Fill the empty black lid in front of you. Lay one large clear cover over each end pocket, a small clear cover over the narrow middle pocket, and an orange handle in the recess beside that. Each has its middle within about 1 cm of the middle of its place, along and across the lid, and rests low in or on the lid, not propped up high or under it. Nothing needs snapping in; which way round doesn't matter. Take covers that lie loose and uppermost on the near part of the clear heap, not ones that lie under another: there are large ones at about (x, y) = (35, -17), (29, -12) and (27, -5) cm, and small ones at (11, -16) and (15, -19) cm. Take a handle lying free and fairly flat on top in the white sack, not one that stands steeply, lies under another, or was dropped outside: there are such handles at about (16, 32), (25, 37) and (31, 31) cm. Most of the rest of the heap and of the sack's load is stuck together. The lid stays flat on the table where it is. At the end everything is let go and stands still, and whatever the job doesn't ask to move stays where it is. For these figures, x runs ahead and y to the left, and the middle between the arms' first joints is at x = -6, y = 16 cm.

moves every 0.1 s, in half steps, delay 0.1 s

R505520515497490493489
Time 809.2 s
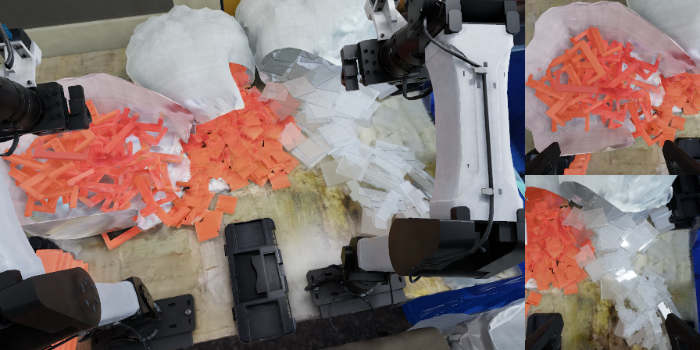C561 R542609358492586550599500517095 L411611335489587547598501519095

R508538532494480487489
R512558547491470480494
R516566556490466476500
R520564558492462474500
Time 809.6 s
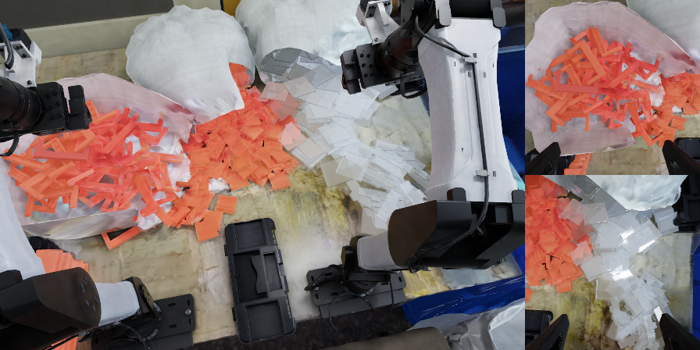C561 R542615362492589545596496526084 L411611335489587547598501519095

R520558558494460475500
R520558556494460475500
R521560555492460476500
R521564555492460476500
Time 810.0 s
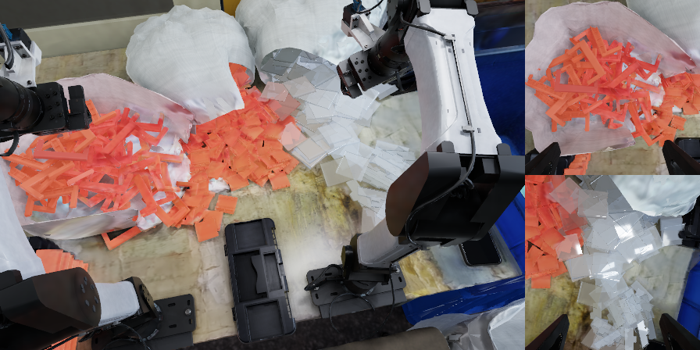C561 R545625371494592539589487544084 L411611335489587547598501519095

R521566553490458476500
R521566551490458478500
R521566551490458478500
R521564551489458480500
